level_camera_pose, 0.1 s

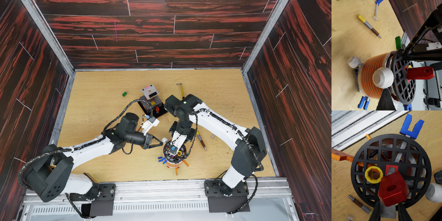R 72 781 289, -10 97 -24, -90 1 44, 22. L -12 800 289, 90 43 -6, 34 -79 -52, 0. Camera 936, 1 86 50, 100 -1 0
R518695322490597476410501544022 L497700322590543494534421448000

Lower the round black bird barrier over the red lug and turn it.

L499699325591542495533422448000
